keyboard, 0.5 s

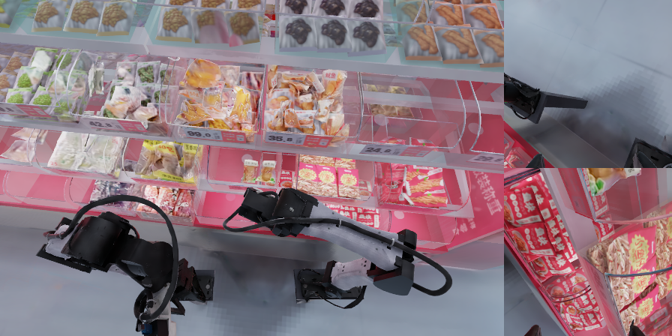R 112 679 305, 19 77 61, 38 -63 68, 51. L -120 614 42, 55 73 -41, -83 40 -38, 51. Camera 1025, 2 85 53, 100 -2 0

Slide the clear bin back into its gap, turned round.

R> a2 f2
